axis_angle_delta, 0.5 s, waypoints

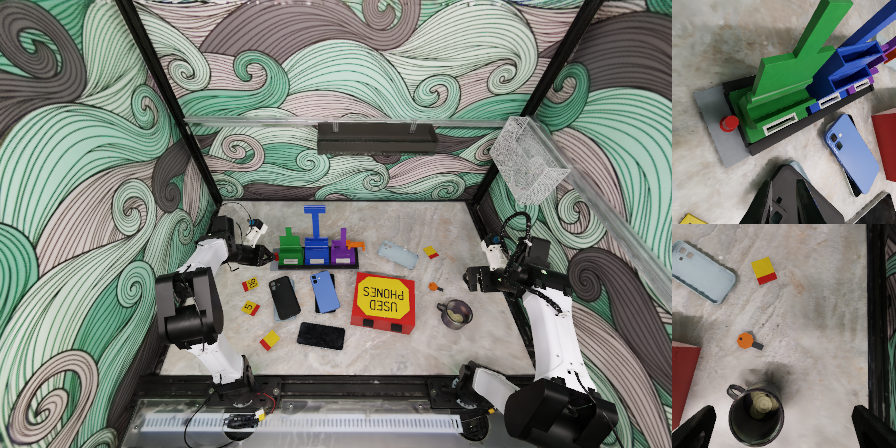R 266 -367 190, 52 2 -85, 6 -100 1, 93. L 378 276 111, 37 -58 -73, -35 -81 47, 19. Camera -120 60 894, 64 0 -77, 0 -100 1

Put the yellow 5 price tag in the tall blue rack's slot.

right position: 0.0 0.0 0.0; rotation: 0.48 -0.57 -0.67 0.3
left position: -7.9 4.6 -3.1; rotation: -0.03 0.75 0.66 50.7; gripper: 3.6
